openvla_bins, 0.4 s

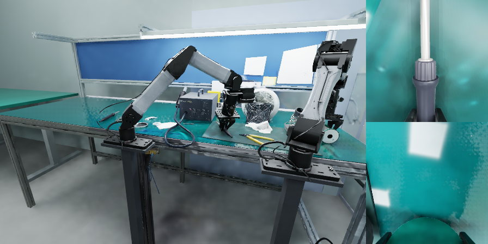R 623 49 786, -16 98 9, 98 17 -12, 66. L 203 32 865, -6 82 56, 99 -2 14, 20. Camera 314, 0 -95 -31

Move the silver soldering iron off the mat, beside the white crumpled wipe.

129 126 127 127 129 128 68 128 125 126 128 128 128 20
